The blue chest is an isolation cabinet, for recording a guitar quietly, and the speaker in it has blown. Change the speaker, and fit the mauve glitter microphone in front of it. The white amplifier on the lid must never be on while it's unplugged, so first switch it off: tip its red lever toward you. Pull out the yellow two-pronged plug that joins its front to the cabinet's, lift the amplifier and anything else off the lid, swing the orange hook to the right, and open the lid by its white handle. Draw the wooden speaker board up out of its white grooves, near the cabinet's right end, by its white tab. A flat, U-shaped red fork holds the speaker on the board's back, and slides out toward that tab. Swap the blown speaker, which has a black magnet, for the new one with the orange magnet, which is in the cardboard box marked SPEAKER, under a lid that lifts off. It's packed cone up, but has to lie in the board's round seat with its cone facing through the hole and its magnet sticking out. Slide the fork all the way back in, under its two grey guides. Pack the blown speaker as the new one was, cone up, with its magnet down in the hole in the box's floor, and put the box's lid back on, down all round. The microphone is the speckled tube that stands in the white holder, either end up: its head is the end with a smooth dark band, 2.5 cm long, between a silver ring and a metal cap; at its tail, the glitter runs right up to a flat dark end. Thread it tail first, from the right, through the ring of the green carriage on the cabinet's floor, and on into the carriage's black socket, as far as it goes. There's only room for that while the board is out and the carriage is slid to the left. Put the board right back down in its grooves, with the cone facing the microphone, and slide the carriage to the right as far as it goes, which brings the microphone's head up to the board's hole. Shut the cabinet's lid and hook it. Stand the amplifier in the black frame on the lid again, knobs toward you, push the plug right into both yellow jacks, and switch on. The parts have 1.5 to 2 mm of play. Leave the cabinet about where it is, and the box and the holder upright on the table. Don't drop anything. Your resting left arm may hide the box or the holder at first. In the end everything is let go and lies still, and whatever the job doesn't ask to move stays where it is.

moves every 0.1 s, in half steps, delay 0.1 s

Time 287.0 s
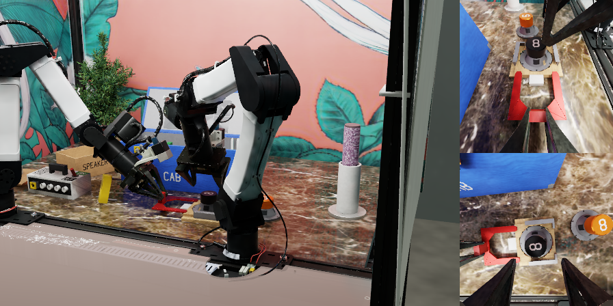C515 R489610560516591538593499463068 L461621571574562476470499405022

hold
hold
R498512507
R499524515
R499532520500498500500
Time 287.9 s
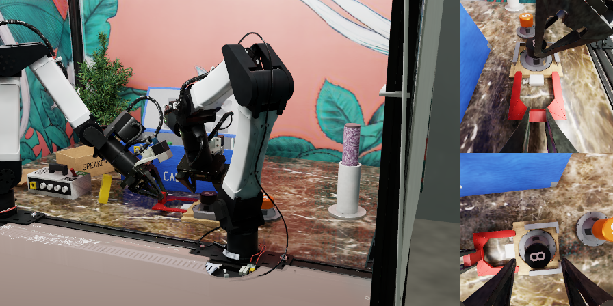C515 R489615563517591539593498463068 L461621571574562476470499405022

R502518510
R503520507
R503520507
R503520507
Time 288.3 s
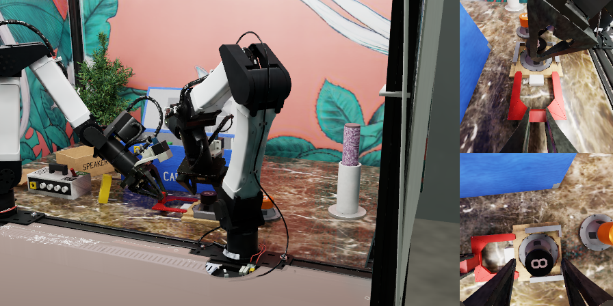C515 R489617564518590539593498463068 L461621571574562476470499405022

R500514506
R500510504
R499506503
R500506500
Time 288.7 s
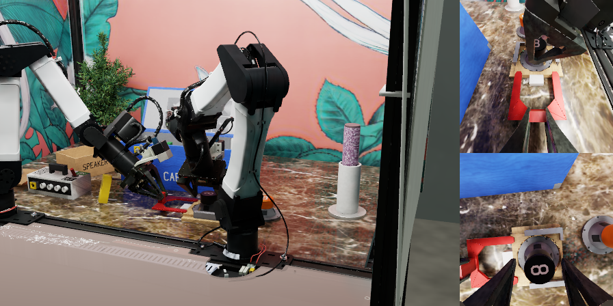C515 R489618565518590540593498463068 L461621571574562476470499405022

R499506498
R501506497
R499506496
R499504496
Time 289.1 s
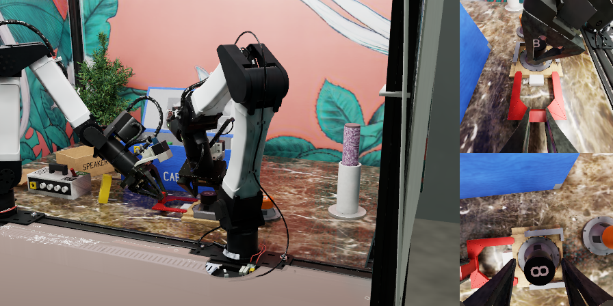C515 R490619565517591539593499463068 L461621571575562476470499405022

hold
hold
hold
hold
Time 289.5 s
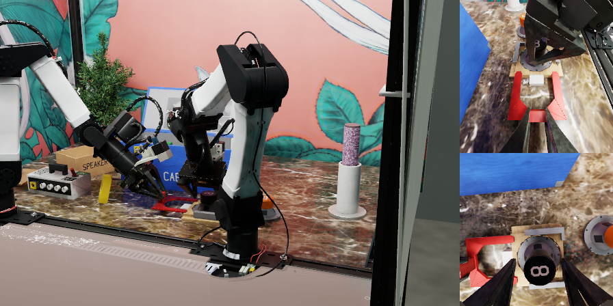C515 R489619565516591538593499464068 L461621571575562476470500405022

R501500502500500500460
R503500501500500500460
R500500500500500500460
R500500500500500500460
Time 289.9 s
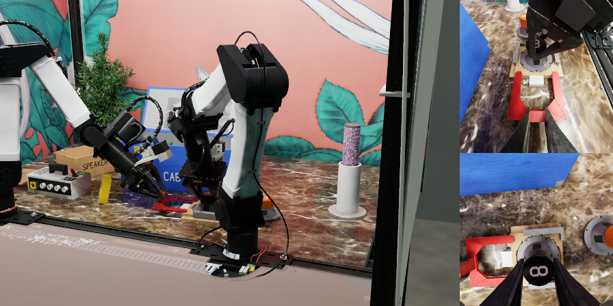C515 R489619565516591538593499464042 L461621571575562476470500405022

R500500500500500500460
R500500500500500500460
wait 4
R500488500
R500476500
R500458500
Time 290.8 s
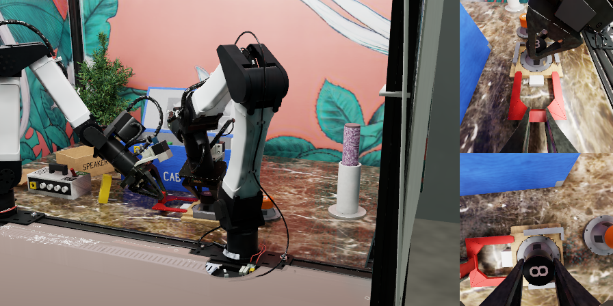C515 R489619565516591538593499464042 L461621571575562476470500405022

R501440502
R500414504
R500398504
R524400485500496500490
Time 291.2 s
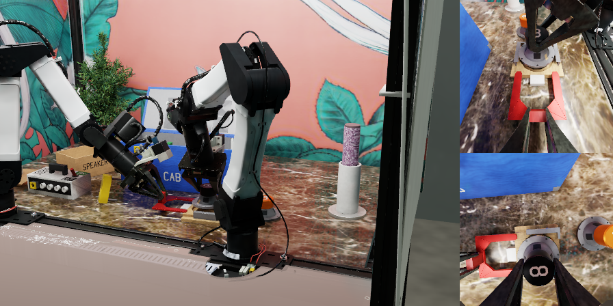C515 R489612565516591537593499464042 L461621571575562476470500405022

R552410463496492500490
R587432435491492499490
R601446421489492500490
R602464414490496502490
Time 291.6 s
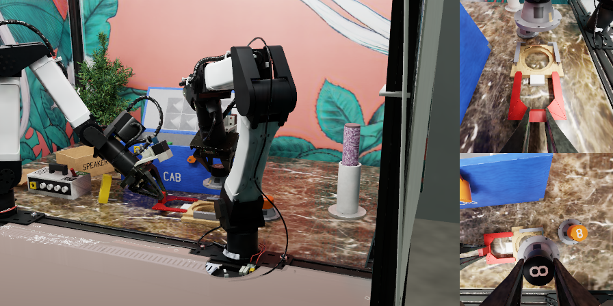C515 R501598560515591538592500462042 L461621571575562476470500405022

R599484411490500502490
R589506413492504501490
R580518418494508500490
R574542429498512501490
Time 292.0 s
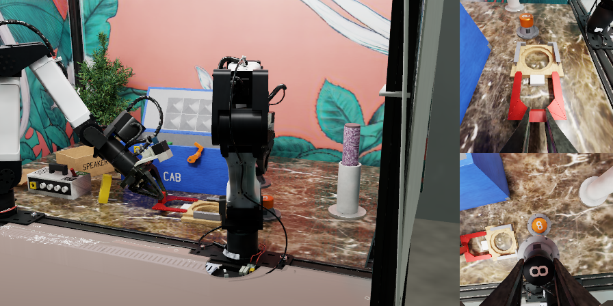C515 R520598546519592533586500450042 L461621571575562476470500405022

R571564439502514499490
R553580459506506498490
R539578485512498493490
R522558513516488492490
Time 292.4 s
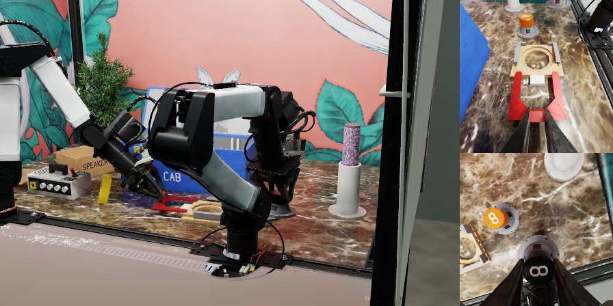C515 R530610534523594526577498437042 L461621571575562476470500405022

R516538526517486489490
R514516531517488489490
R513504529515492490490
R512500526514496492490
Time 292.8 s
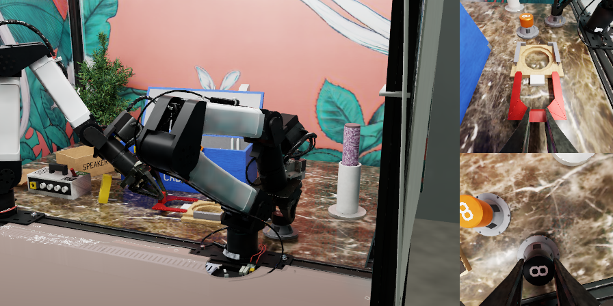C515 R531620533523593528580498440042 L461621571575562476470500405022

R511500524513496495490
R508502521511496496490
R504504518509498496490
R502504512506498498490
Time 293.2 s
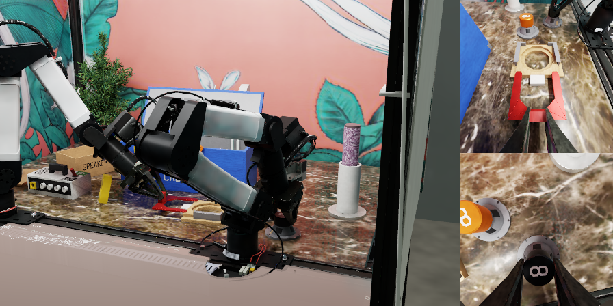C515 R533621535525591532580498441042 L461621571575562476470500405022

R499504509
R498502505
R498502505
R498502505
R498502505
R499502503
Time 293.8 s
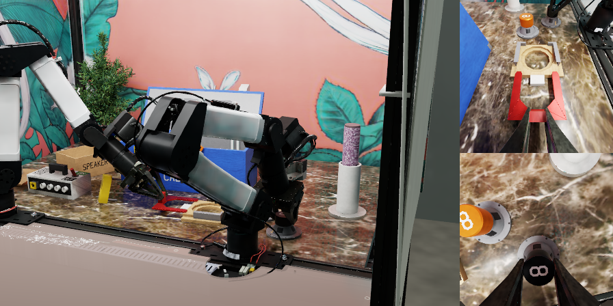C515 R533621536526591533581498441042 L461621571575562476470500405022

hold
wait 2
R498504501501500502527
R498504501501500502527
R498502501501500502525
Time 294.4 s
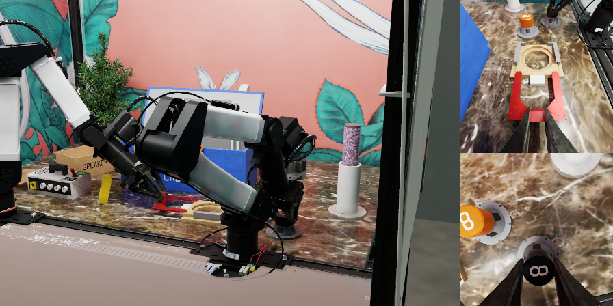C515 R533622536525591533581499441067 L461621571575562476470500405022

R501494504
R502492506
R501492504
R502490506
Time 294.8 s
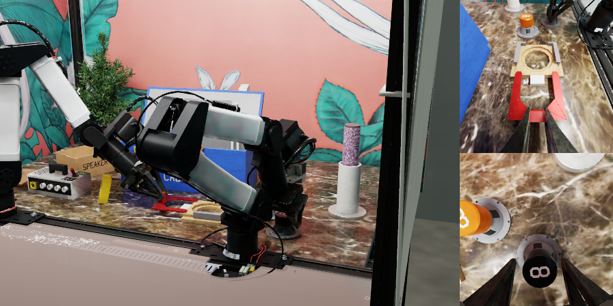C515 R532623536525591532581499441068 L461621571575562476470500405022

R501490504
R503492503
R503492503
R501494502
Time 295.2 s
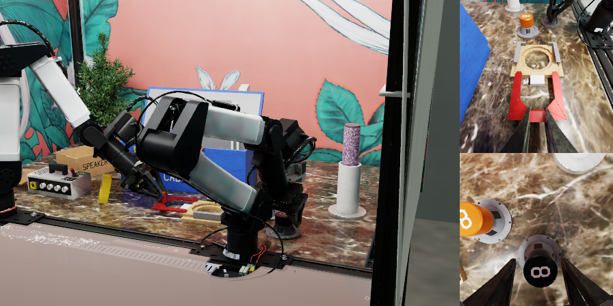C515 R532622536524591533581499442068 L461621571575562476470500405022

R501496502
hold
hold
hold
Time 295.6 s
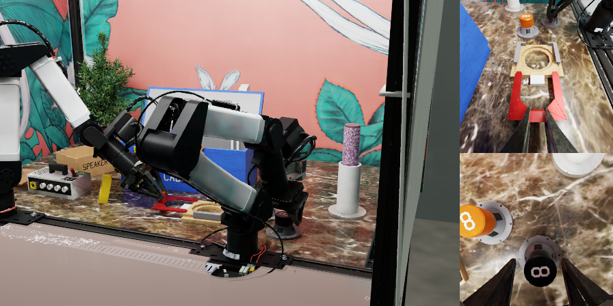C515 R533621537525591534581499442068 L461621571575562476470500405022

R498468494
R496434489
R493418488
R489428483
R469470509492480507500
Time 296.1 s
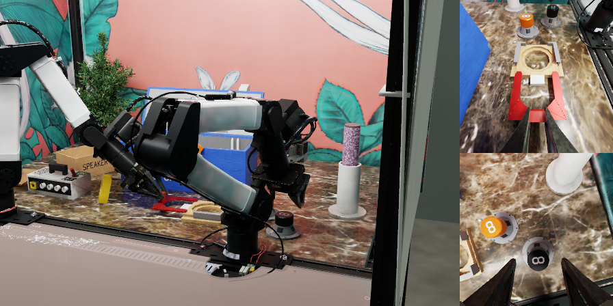C515 R534610537528589537581499441068 L461621571575562476470500405022

R455496540490460508500
R444510583491446505500
R445506610494444502500
R467514611503460497500
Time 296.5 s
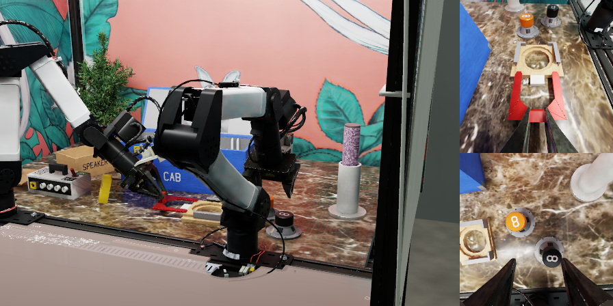C515 R524608546512592536594501466068 L461621571575562476470500405022

R490526598508478493500
R506522562511494494500
R509512535510500492500
R507510512505502496500
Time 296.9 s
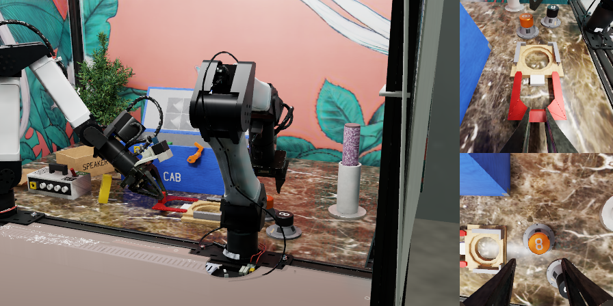C515 R522610558509591540597501475068 L461621571575562476470500405022

R503512501
R502516495
R502516495
R502514495
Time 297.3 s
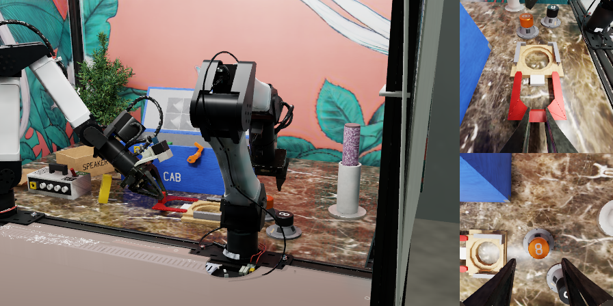C515 R523611559510591541597501475068 L461621571575562476470500405022

R501508497
R501504497
hold
hold
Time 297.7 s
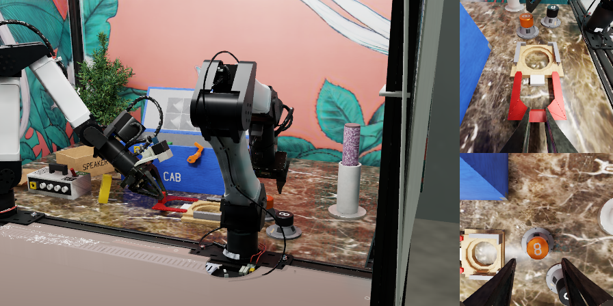C515 R523612559511591540597500474068 L461621571575562476470500405022

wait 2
R500516506
R500528511
R500532513
R502524516
R503516520
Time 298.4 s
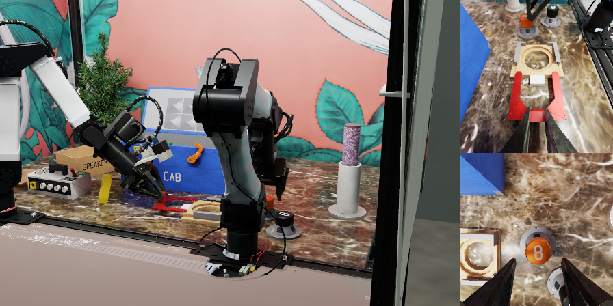C515 R523617559510592537597500474068 L461621571575562476470500405022

R504514518506500498500
R503508514
R502508512
R503508514
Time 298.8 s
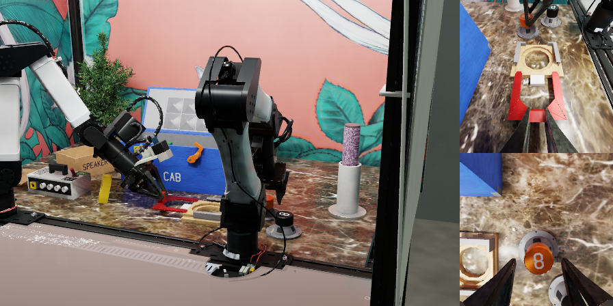C515 R523619561511592539597500475068 L461621571575562476470500405022

R502514512
R502514512
R502508510
R501502508
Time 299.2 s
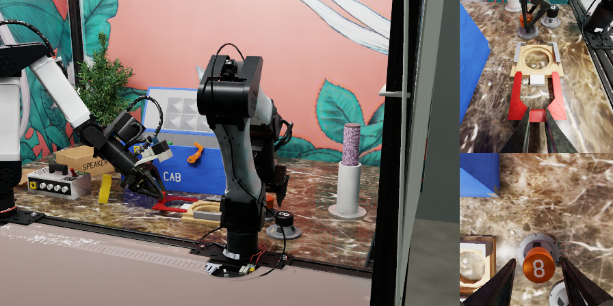C515 R523621562511592539597500475068 L461621571575562476470500405022

R502498506
hold
hold
hold
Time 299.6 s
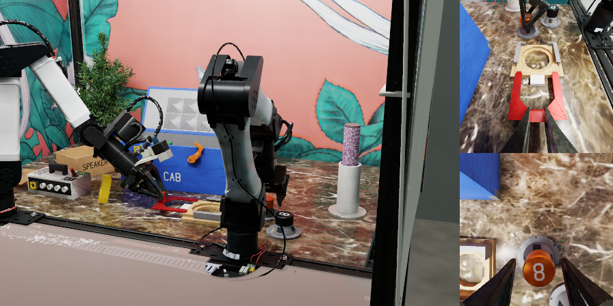C515 R524621563511591540597500475068 L461621571575562476470500405022

hold
R499500498500500500460
R499500498500500500460
R500500500500500500460
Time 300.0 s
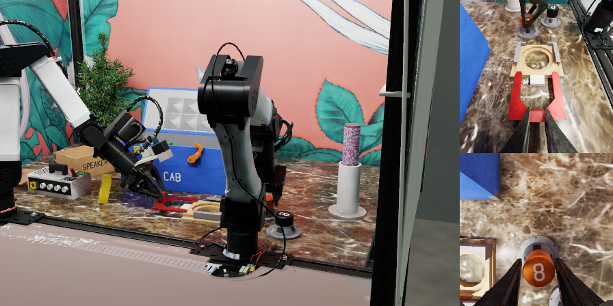C515 R524621563511591540597500475046 L462621571575562476470500405022

R500500500500500500460
R499500498500500500460
R500500500500500500460
hold
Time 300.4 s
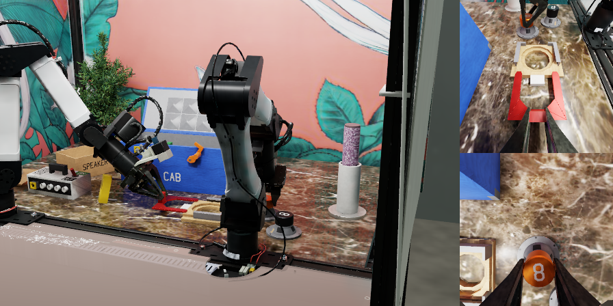C515 R524621563511591540597500475042 L462621571575562476470500405022

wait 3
R500474500
R500448500
R500416500
R502390506
R498412505
R490450497
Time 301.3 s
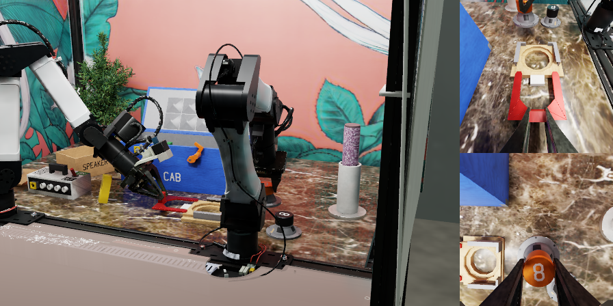C515 R524610564511591541597500475042 L462621571575562476470500405022

R450482491491504504490
R414486498489508504490
R392476509494512502490
R396472513498522501490
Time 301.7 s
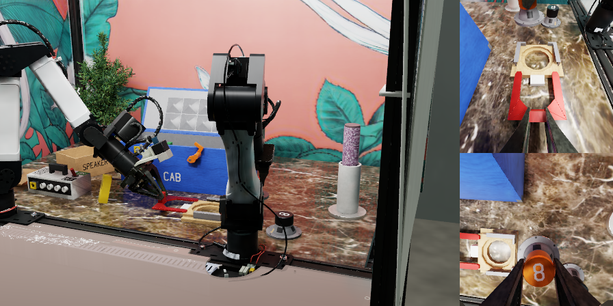C515 R510608563507593536598500480042 L462621571575562476470500405022

R407472514506532498490
R409474515509536496490
R433490515513534495490
R457504516514532497490
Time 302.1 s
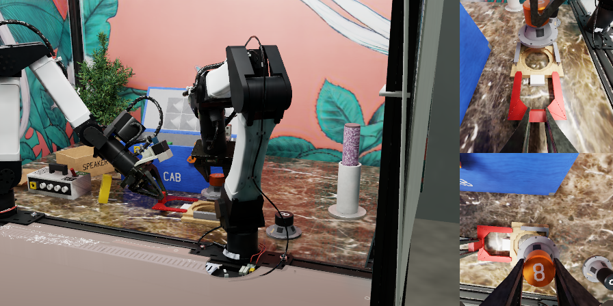C515 R491608563510593534597499476042 L462621571575562476470500405022

R487502518514528497490
R503496518514522497490
R508492514509514496490
R509492512507508495490
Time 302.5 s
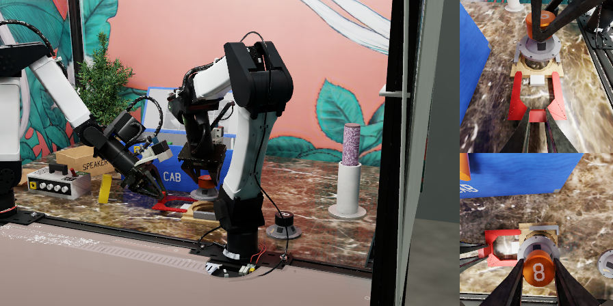C515 R489609564513592536594500466042 L462621571575562476470500405022

R507492508505504496490
R507492508505502496490
R505494507505502496490
R503494507
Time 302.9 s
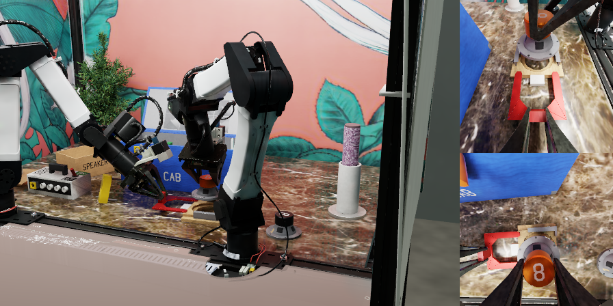C515 R490609565515592537593499464042 L462621571575562476470500405022

R500494504
R499496503
R499496503
R499496503
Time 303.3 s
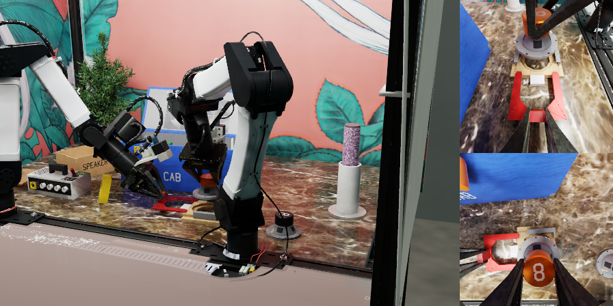C515 R490608565516591539593499464042 L462621571575562476470500405022

R499496503
R499496503
R499496503
R499498503
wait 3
R498506501
R498514501
R499520498499500503490
R500528496
R502530493
R502534489492498501490
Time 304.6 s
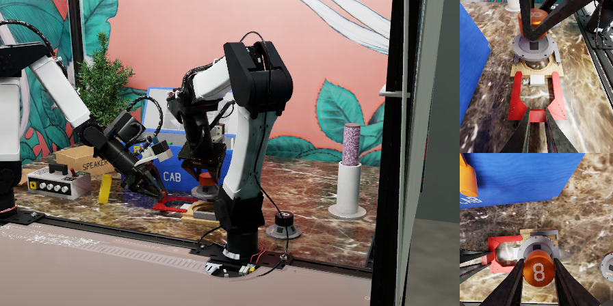C515 R489609566515590540593501463042 L462621571575562476470500405022

R502536489492498501490
R501534487492498501490
R501530487492498501490
R502524489494500500490
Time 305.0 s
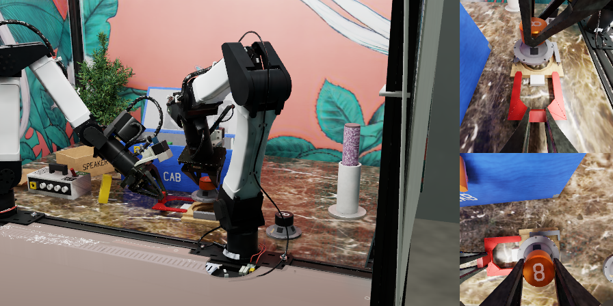C515 R489611567515590540593500464042 L462621571575562476470500405022

R501520487494500502490
R503520486494500500490
R504520483492500501490
R503516486494500500490
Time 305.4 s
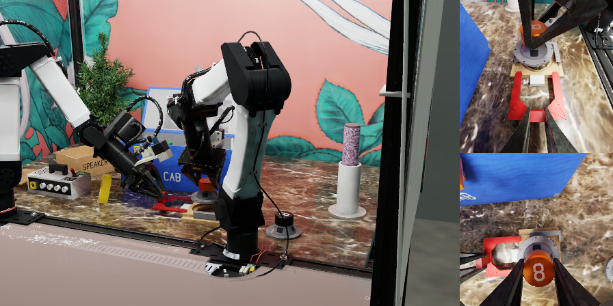C515 R489612566515591539593500464042 L462621571575562476470500405022

R502510493
R500506496
hold
hold
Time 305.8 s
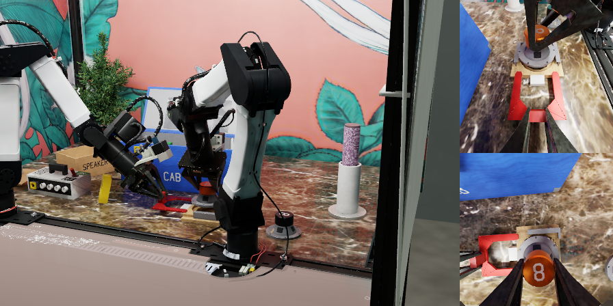C515 R489613565515592537593500464042 L462621571575562476470500405022

hold
R502504499
R504508499501500502490
R504512500
R504512500
R500508504
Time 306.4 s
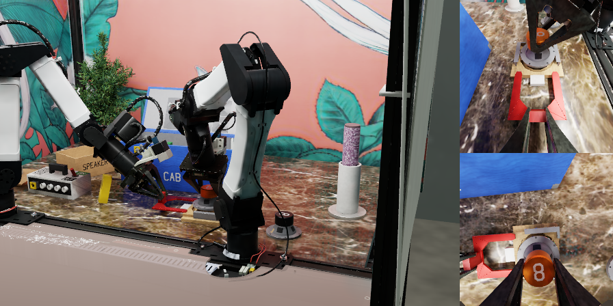C515 R490616564515592536593499463042 L462621571575562476470500405022

R498508505
R498508505
R498510505
R497510503
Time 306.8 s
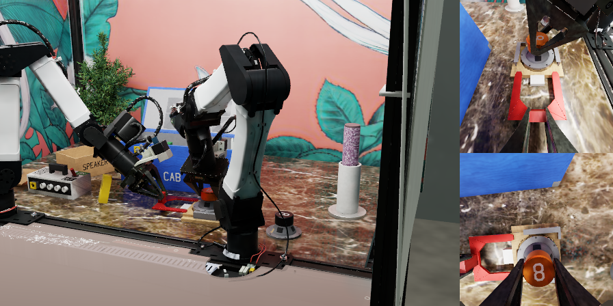C515 R490618564514592537593500463042 L462621571575562476470500405022

R498512505
R499512503
R499512503
R499508503
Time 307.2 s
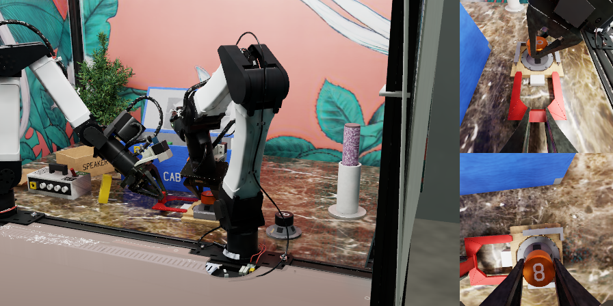C515 R490619565514592537593500463042 L462621571575562476470500405022

R499506503
R498506501
R498506501
R498506501
R498506501
R498506501
R498506501
R498506501500498500527
R498506501500498500527
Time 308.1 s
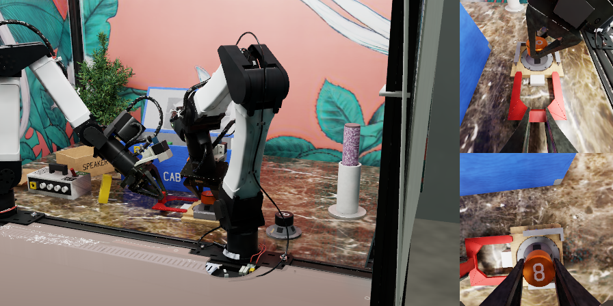C515 R490619565514592538593501463044 L462621571575562476470500405022

R498506501500498500524
hold
hold
hold
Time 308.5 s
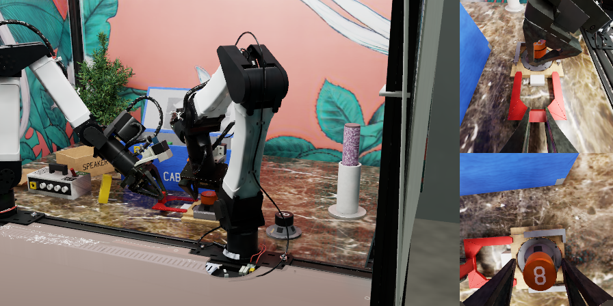C515 R490620565514591538593501464068 L462621571575562476470500405022

hold
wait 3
R500462494
R498426488
R495410491
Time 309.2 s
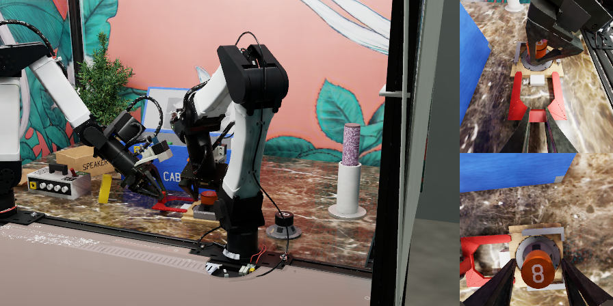C515 R490617564515592536593500464068 L462621571575562476470500405022

R495414491
R532446460493494498500
R566464437488488496500
R587468420489486498500
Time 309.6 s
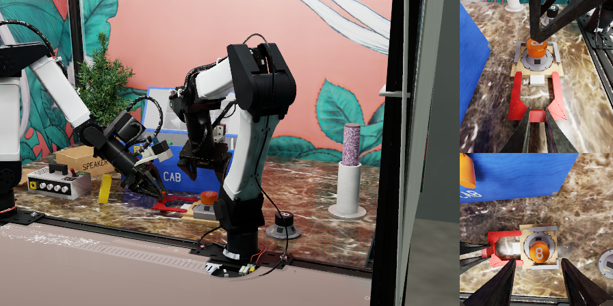C515 R491606563512591539594502465068 L462621571575562476470500405022

R593478412489484498500
R587496407486488497500
R581508410487490499500
R578520411489500498500
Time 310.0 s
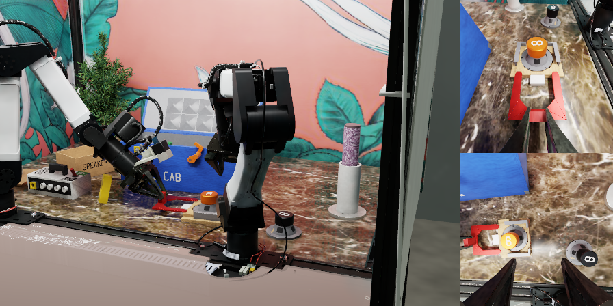C515 R510601550513592538593502463068 L462621571575562476470500405022

R575526414493508498500
R570534420497518497500
R569536427500526496500
R553548454501518497500
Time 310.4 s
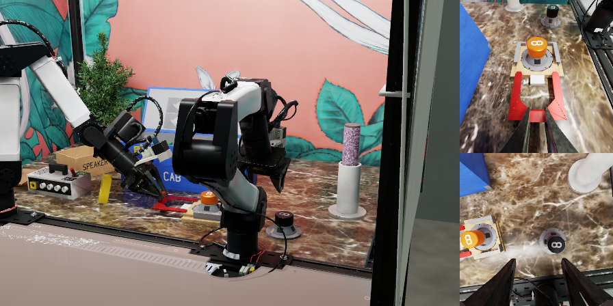C515 R525605535523591534583499444068 L462621571575562476470500405022

R542556480503510497500
R519540506504494499500
R511514519509492495500
R509492524511492494500
